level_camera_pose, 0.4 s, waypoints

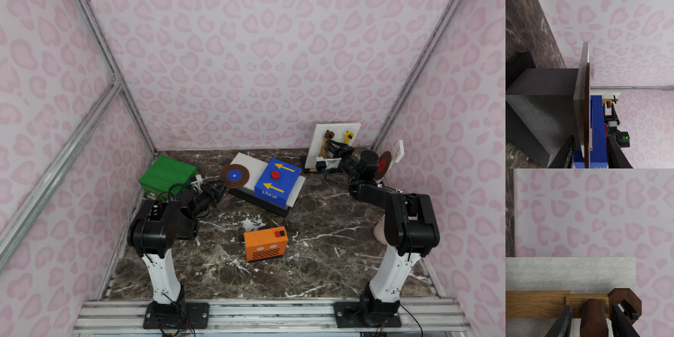R 308 665 665, -45 2 89, 1 -100 3, 37. L -111 752 542, 66 0 75, 0 -100 0, 30. Camera 887, 0 77 64, 100 0 0
R577666416455502589501400503037 L472688385566500575500400500030

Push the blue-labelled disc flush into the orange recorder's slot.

R577666417456502590501400503038 L472688385566500575501400500000
